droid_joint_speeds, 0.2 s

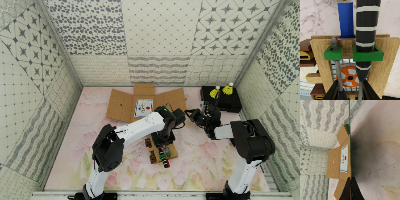R joints 7 109 44 44 -33 58, 451 -165 97, 72 62 -32, 0 -46 -89, 3. L joints -54 117 103 -77 0 -70, 233 -7 118, -2 0 -100, 28 -96 -1, 37. Camera -109 49 882, 64 1 -77, 0 -100 0

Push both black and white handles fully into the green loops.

[0.00, 0.00, 0.00, 0.00, 0.00, 0.00, 1.00, 0.00, 0.02, 0.05, -0.02, 0.00, -0.20, 0.66]
